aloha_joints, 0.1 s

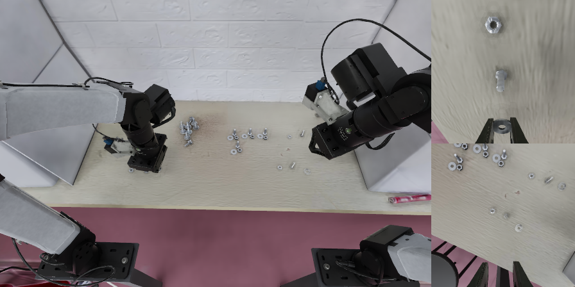R joints 27 64 59 -64 1 0, 216 -204 164, 33 16 -93, 44 -90 1, 26. L joints -28 90 54 -52 0 -108, 228 189 37, 1 -1 -100, 99 -17 2, 17. Camera -85 12 569, 60 3 -80, 3 -100 -1
[-0.484, 1.573, 0.938, -0.915, 0.007, -1.887, 0.19, 0.466, 1.113, 1.027, -1.112, 0.011, 0.003, 0.28]

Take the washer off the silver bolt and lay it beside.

[-0.491, 1.592, 0.926, -0.876, -0.002, -1.904, 0.00, 0.466, 1.113, 1.027, -1.112, 0.011, 0.003, 0.28]
